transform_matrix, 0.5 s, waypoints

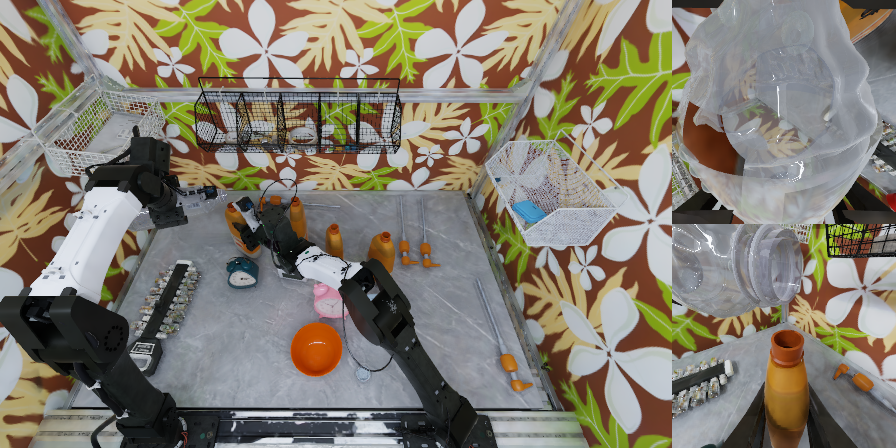R 485 211 160, 58 79 -18, 80 -59 0, 35. L 456 350 252, 51 26 -82, -78 -25 -57, 73. Camera -44 -58 800, 63 0 -78, 0 -100 0
right matrix: 0.103 0.805 0.584 0.485 0.142 -0.593 0.792 0.211 0.984 0.001 -0.175 0.160; gripper: 0.035
left matrix: 0.351 -0.784 0.512 0.456 -0.933 -0.246 0.263 0.350 -0.080 -0.570 -0.818 0.252; gripper: 0.073

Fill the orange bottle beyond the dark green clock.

right matrix: 0.094 0.806 0.584 0.485 0.135 -0.591 0.795 0.211 0.986 0.004 -0.164 0.163; gripper: 0.015
left matrix: 0.355 -0.783 0.511 0.456 -0.932 -0.251 0.263 0.349 -0.078 -0.569 -0.819 0.252; gripper: 0.061
